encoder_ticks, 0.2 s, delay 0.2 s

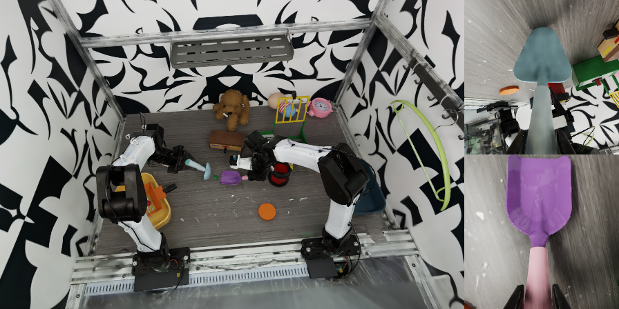R joints 37 104 71 -41 -10 -38, 291 -48 67, 9 29 -95, 97 -24 2, 23. L joints -4 99 71 -59 48 -70, 314 175 146, 2 -74 -67, 93 -24 29, 23. Camera -181 50 940, 56 -3 -83, -8 -100 -2
2466,3237,2854,1583,1936,1615,23,2007,3171,2857,1375,2594,1248,23

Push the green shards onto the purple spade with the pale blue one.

2463,3242,2844,1597,1936,1611,0,2007,3171,2857,1375,2594,1248,0
